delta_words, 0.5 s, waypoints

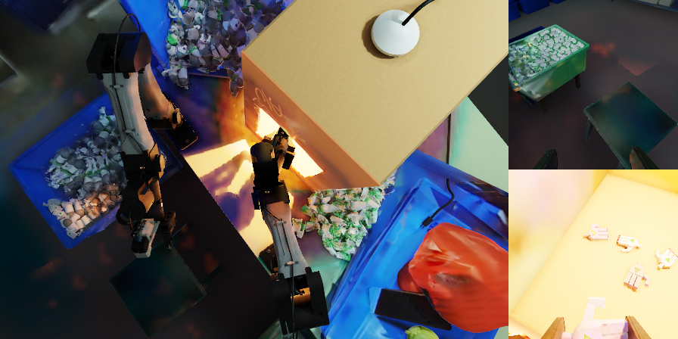R 81 857 161, 30 59 75, 94 -3 -35, 46. L -261 801 -148, 3 44 -90, -100 1 -3, 55. Camera 974, 0 100 7, 100 0 0

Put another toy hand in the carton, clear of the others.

R right 51 down 41 away 59 tipnear 2 cw 9 tipleft 7 close 5 L right 0 tipaway 0 open 1
